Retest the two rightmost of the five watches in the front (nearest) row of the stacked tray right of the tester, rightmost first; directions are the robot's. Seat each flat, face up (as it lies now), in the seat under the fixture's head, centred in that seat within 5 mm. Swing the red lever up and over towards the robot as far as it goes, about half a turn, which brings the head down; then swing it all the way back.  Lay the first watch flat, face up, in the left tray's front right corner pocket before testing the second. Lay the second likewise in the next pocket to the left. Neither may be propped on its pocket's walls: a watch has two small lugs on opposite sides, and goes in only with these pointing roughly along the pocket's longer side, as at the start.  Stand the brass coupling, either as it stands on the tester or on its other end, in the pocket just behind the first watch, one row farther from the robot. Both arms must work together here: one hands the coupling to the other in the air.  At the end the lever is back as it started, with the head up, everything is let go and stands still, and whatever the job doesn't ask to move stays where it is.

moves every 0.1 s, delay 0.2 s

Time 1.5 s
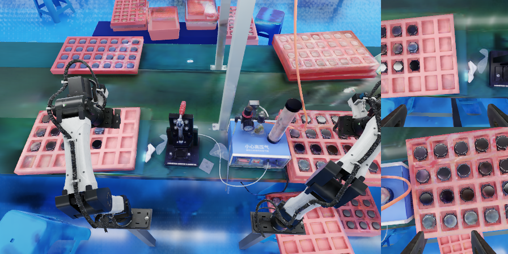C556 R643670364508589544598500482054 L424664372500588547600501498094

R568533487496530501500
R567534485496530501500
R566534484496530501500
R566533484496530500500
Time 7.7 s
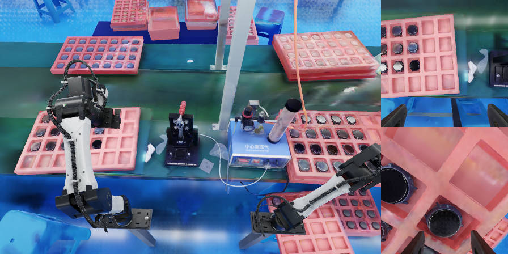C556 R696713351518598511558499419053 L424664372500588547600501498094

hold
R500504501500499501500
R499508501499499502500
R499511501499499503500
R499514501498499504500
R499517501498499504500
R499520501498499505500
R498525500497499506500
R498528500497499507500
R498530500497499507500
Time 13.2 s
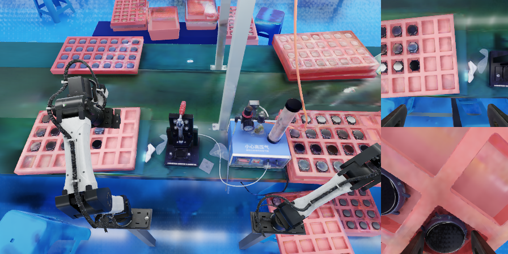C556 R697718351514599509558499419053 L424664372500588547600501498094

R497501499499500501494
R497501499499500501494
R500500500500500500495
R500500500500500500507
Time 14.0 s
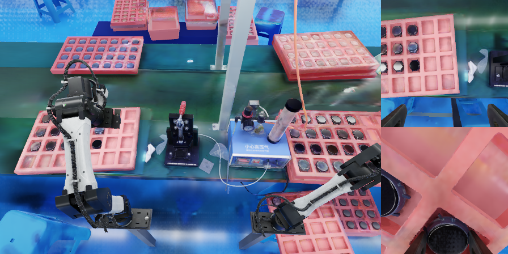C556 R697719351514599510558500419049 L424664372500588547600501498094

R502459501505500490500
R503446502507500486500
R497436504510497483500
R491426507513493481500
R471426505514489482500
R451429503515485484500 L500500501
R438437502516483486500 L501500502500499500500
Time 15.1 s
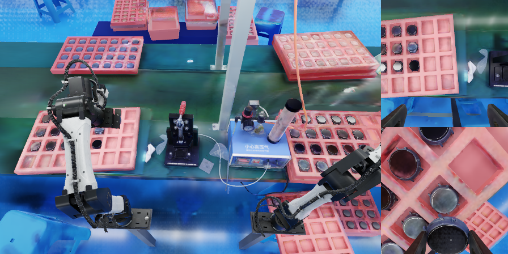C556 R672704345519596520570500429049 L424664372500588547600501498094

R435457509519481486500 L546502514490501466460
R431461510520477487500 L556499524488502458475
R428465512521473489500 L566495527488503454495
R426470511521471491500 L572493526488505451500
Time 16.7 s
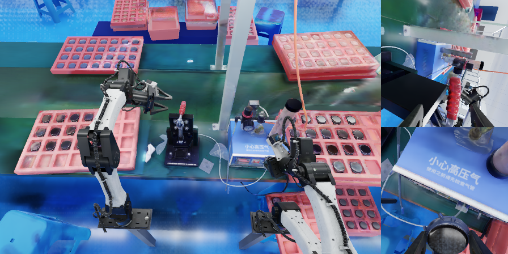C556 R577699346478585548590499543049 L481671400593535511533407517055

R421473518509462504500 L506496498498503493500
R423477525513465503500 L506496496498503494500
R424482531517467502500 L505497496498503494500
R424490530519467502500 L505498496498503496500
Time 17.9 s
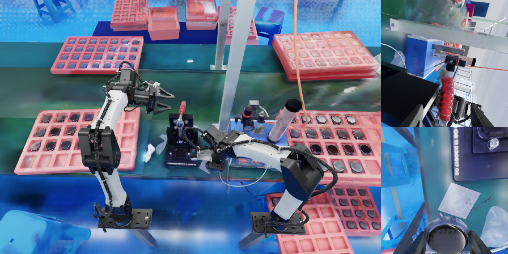C556 R523725353479598506509496599049 L483670399596528508526405519055

R482500511503498504500
R480490512505499507500
R480482513506499508500
R479478513507499509500
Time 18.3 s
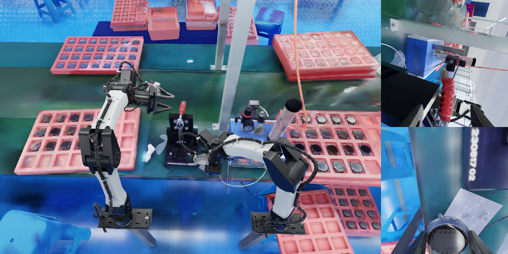C556 R523735353487599499507502600049 L483670400596528508526405519055

R479477513507499509500
R481479511507499509500
R481479511507499509500
R483481510506499508500
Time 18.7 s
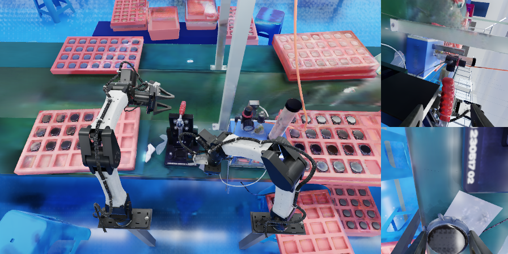C556 R522735353487599500507501600049 L483670400596528508526405519055

R487483507505499507500
R492486505504499505500
R497489502502500503500
R499492501
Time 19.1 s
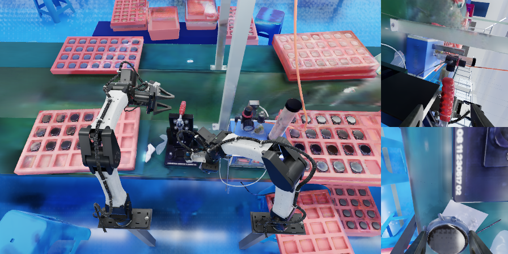C556 R519733356482598504506497600049 L483670400596528508526405519055

R500496500
hold
hold
hold
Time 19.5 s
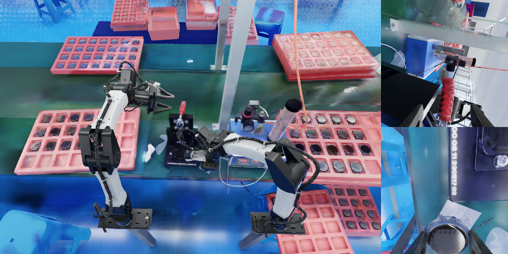C556 R518730356480598506506496600049 L483670400596528508526405519055

R502506498499500499500
R504511497498500497500
R505515496497500496500
R505515496497500496500
R506518495496500496500
R507520494495500495500
R508523494495500494500
R509526493494500494500
R509528492494500493500
R509527492494500493500
R509525493494500494523
R509522493495500495523
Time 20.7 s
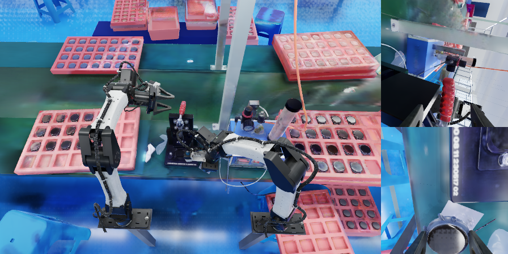C556 R518732356481598505506497600049 L483670400596528508526405519055

R508521494495500495514
R508521493495500495500
R508521493495500495500
R508518494496500496500
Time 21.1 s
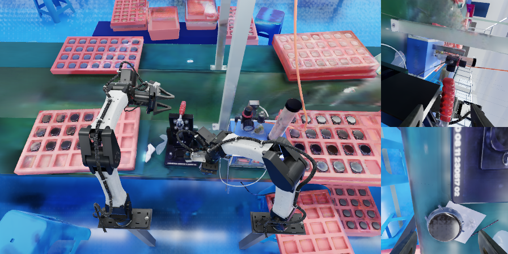C556 R519733356482598504506497600071 L483670400596528508526405519055

R506512495497500497500
R504506497
R501502499
hold
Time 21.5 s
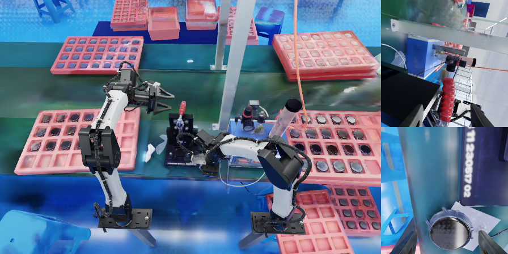C556 R520737355486599500506500600071 L483670400596528508526405519055

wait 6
R498489501502500503500
R496479502504500505500
R487466513510507512495
R477452523516514519495
R478452524519525523494
R484459521520534525500
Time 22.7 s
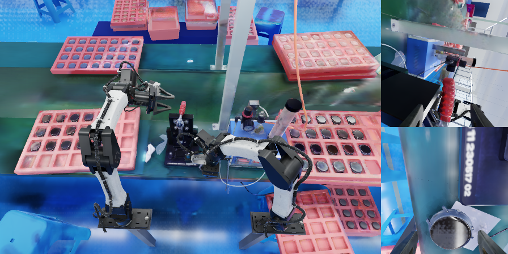C556 R520736355483599503507499600068 L483670400596528508526405519055

R492469514519540524500
R494472513519544525500
R492469517521546527500
R493466519523548529500
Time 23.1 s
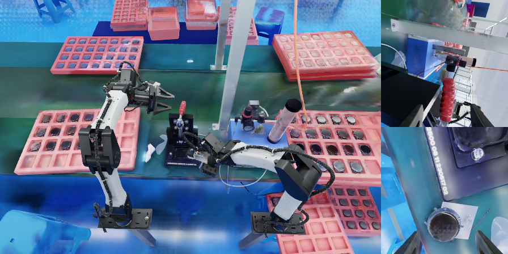C556 R518730356471593522534488593064 L483670400596528508526405519055

R494464519523548530500
R496464518523549531500
R498464518523549532500
R500465516524549532500
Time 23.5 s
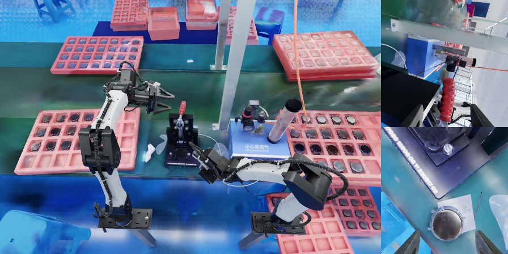C556 R519730354471583547567482572064 L483670400596528508526405519055

R503467514524549532500
R506472511523548531500
R512480509522548528500
R515482507522547527500
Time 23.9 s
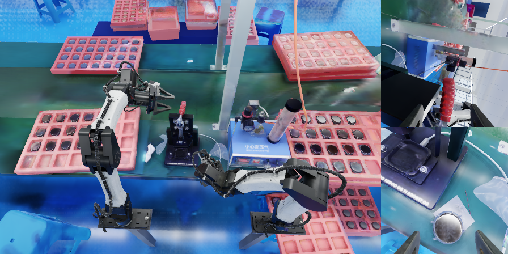C556 R518727354479568571592489538064 L483670400596528508526405519055

R507479506522543524500
R501478505521538521500
R496483504517526514500
R496489503514516507500
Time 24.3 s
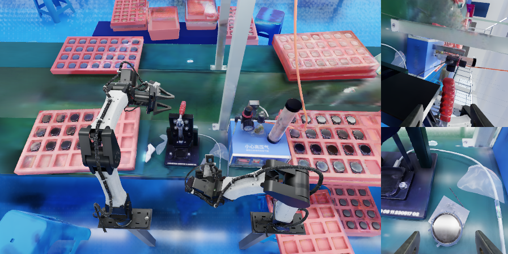C556 R518728354498555584600504499064 L483670400596528508526405519055

R503494503510509500500
R504497503509506497500
R504493503508504497500
R502488504508503499500
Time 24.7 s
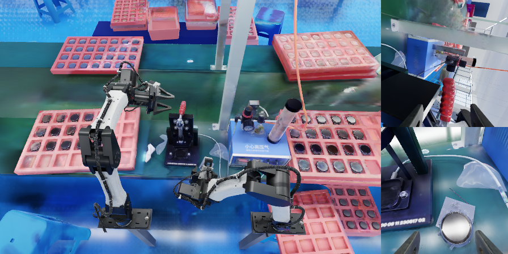C556 R516730354508549587598510485064 L483670400596528508526405519055

R500484504508503500500
R499483504508503500500
R499483504508502500500
R500483504508502500500
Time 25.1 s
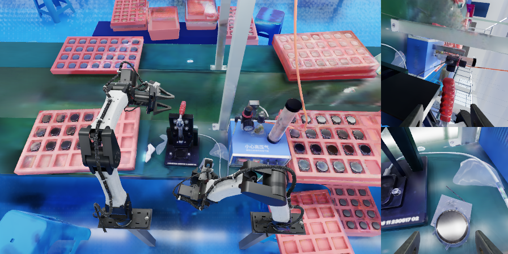C556 R517732353510549586598508484064 L483670400596528508526405519055

R501486503507502500500
R500489503505501500500
R500492502504501500500
R500496501
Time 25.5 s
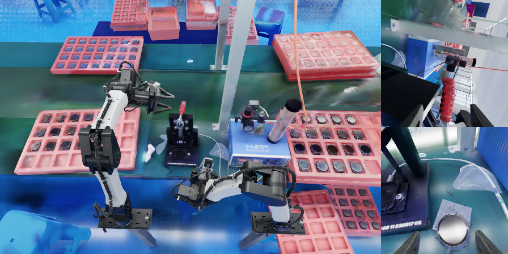C556 R517729354511545588598509483064 L483670400596528508526405519055

R500497500
hold
hold
hold
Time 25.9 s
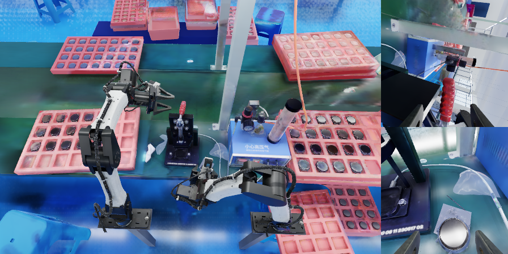C556 R517727355512542590598509482064 L483670400596528508526405519055

R503509502498502498500
R506518504498504495500
R507525505497505493500
R508529505497506492500
R508524506498505493500
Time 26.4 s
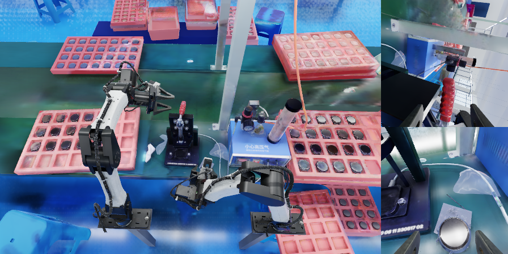C556 R516729355514543589598508481064 L483670400596528508526405519055

R507519507498505495500
R508512506498504496500
R507508505498503497500
R507506504499502498500
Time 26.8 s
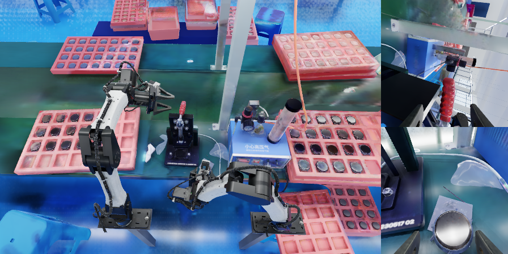C556 R517736355519543588598502478064 L483670400596528508526405519055

R507506504499502498500
R507506504499502498500
R507506504499502498500
R506505503
R504504501
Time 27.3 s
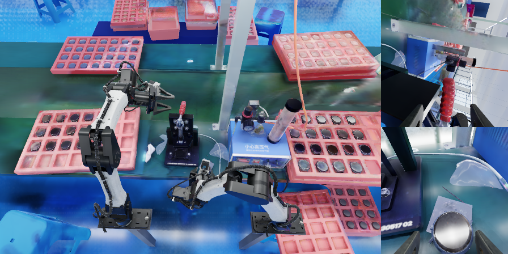C556 R517736356521543588597501477064 L483670400596528508526405519055

R503503501
R503503501
R503502501
R502502501
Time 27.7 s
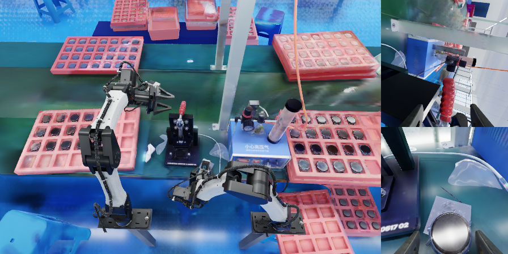C556 R518737356521543588597500476064 L483670400596528508526405519055

R503502501
R502501501499501500495
R502501501499501500495
R502501501499501500493
R500500499499500500493
R497500496499498500493
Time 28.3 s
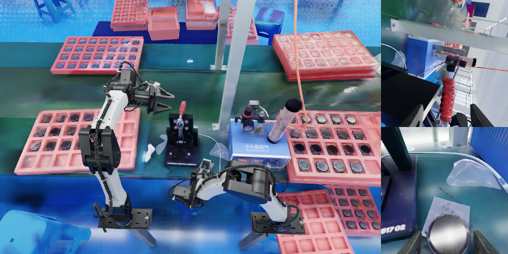C556 R519737357523543587597500475059 L483670400596528508526405519055

R497500496499498500493
R497500496499498500493
R498500497499499500493
R499500498499499500495
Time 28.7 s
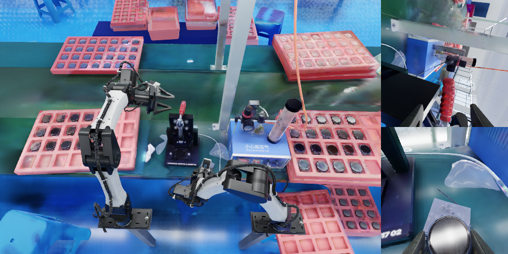C556 R519737357523543587597500474052 L483670400596528508526405519055

R499500498499499500507
R495487499500499505500
R492473500501499509500
R490464500502499513500
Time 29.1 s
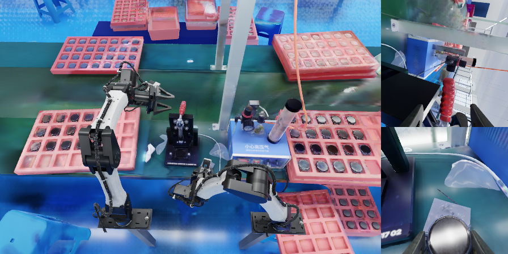C556 R519737357523543587597500474051 L483670400596528508526405519055

R488456501504499515500
R490459502504499513500
R492466502504500510500
R495477502503500507500
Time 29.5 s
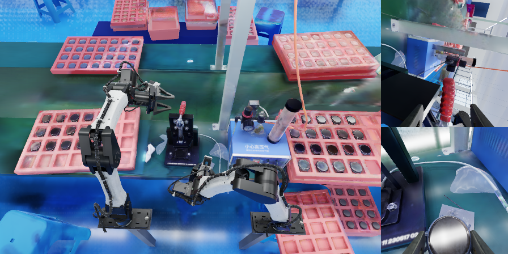C556 R517730357518545588596510475051 L483670400596528508526405519055

R497483501503500505500
R496485501503500504500
R496485501503500504500
R496485501503500504500
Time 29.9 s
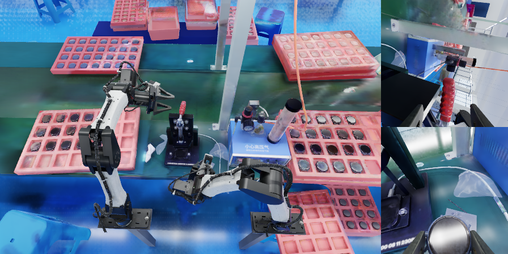C556 R516726357517545588596514475051 L483670400596528508526405519055

R496485502503500505500
R496485502503500505500
R497488502502500503500
R498494502
R499498501
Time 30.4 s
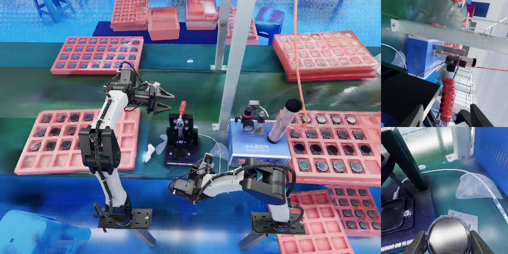C556 R515724357515544588595517475051 L483670400596528508526405519055

R499498501
R499498501
R499498501
hold
hold
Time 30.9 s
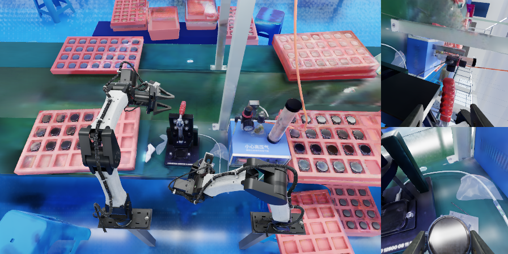C556 R515723358515544589595517475051 L483670400596528508526405519055

hold
hold
hold
hold
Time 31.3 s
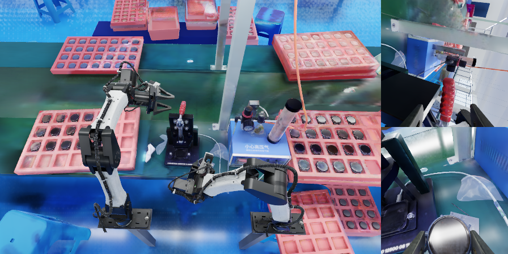C556 R515722358515543589595518475051 L483670400596528508526405519055

R485496504503491501500
R469491508505482502500
R468490508507477502500
R470488508507476502500
R470488507507475503500
R468487506506473503500
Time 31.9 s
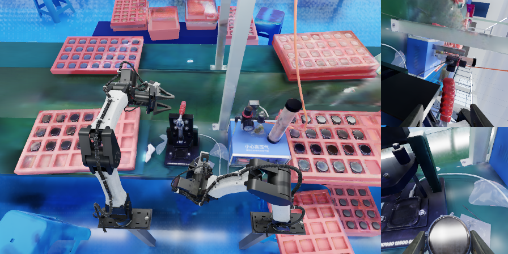C556 R510722359503540592599514490051 L483670400596528508526405519055

R469488507506471503500
R470488507506469503500
R470488506506468504500
R468487504506467504500
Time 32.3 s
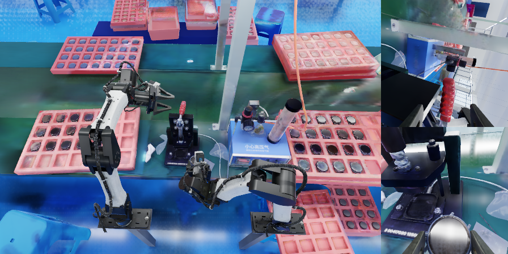C556 R505722360484536592599508514051 L483670400596528508526405519055

R467486503507466504500
R467488501507465504500
R476499505504471501500
R483511510501478498500
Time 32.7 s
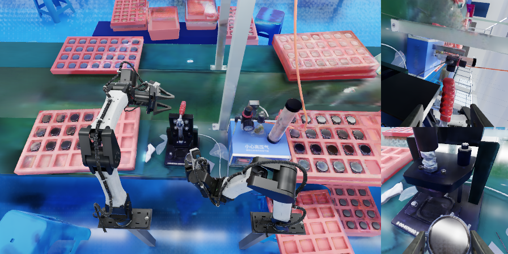C556 R500721363462534586592503539051 L483670400596528508526405519055

R481517515499484498500
R475518519498489500500
R470509519499491503500
R472504518500493505500
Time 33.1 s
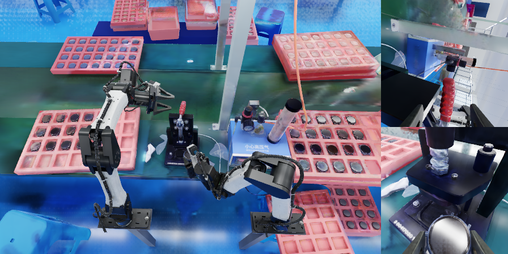C556 R498724368453536580585497552051 L483670400596528508526405519055

R482505510499494504500
R489507504499494503500
R492507500498494503500
R492505500498494504500
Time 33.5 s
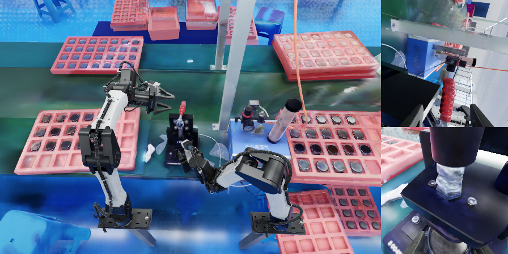C556 R492725373451535580585497553051 L483670400596528508526405519055

R493505500498494504500
R493505500499495504500
R493503500499495504500
R493498499500496504500
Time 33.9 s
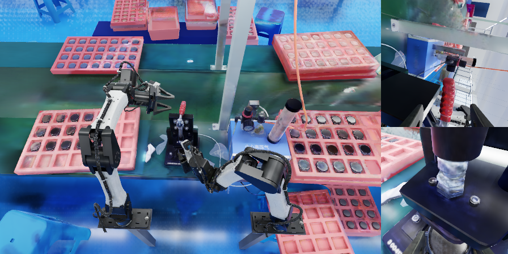C556 R492726373450536579584497554051 L483670400596528508526405519055

R494493499501497505500
R496493500501499504500
R498495500
hold
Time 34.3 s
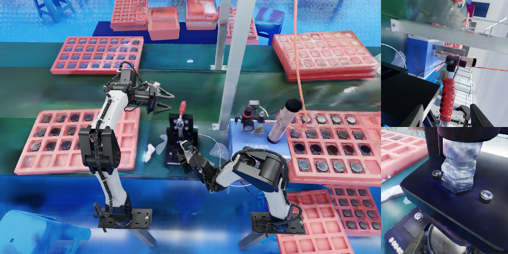C556 R490727373446536576582500557051 L483670400596528508526405519055

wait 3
R500503502500501499500
R500506503499501498500
R499508505499501497500
R499508505499501497500
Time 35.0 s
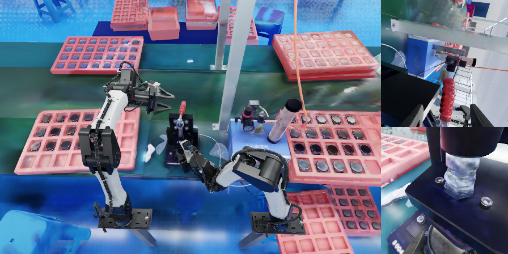C556 R490726373446535576582501558051 L483670400596528508526405519055

R500508504498501497500
R502508502498500496500
R502508501498500496500
R503508500498500496500
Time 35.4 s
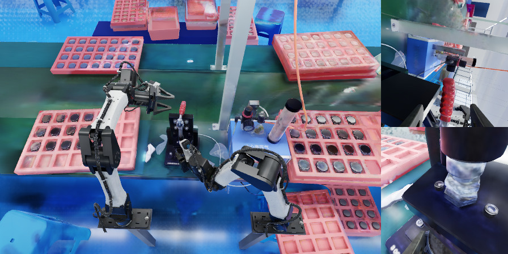C556 R489726374446534577582501557051 L483670400596528508526405519055

R502508500498500496500
R502507500498500496500
R501505500
R501504499
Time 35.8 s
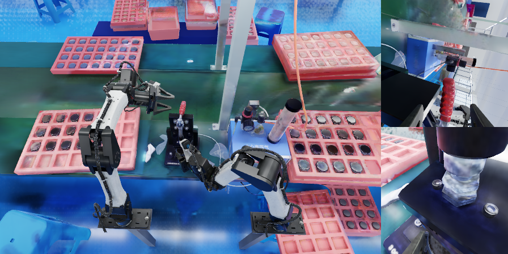C556 R489727375446536577582500557051 L483670400596528508526405519055

R501502499
hold
hold
hold
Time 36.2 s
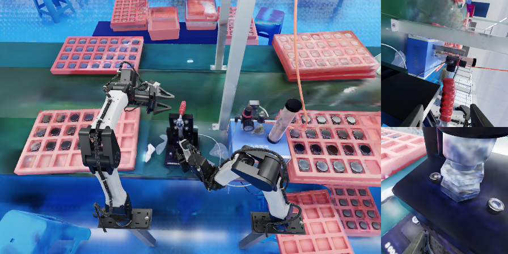C556 R490728375447538576582499557051 L483670400596528508526405519055

R500499500501500501515
R500499500501500501515
R500499500501500501510
hold
